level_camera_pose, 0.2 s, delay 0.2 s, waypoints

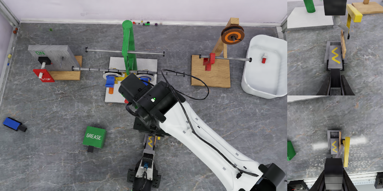R 27 669 131, 0 100 -2, 98 0 -19, 22. L 13 781 57, 17 47 86, 98 0 -19, 16. Camera 817, 0 94 33, 100 0 0
R507667283500600498598500481022 L503695264517547586598500481016

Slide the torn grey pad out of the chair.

R509674284506600495598493480011 L499693255518548586598500479011
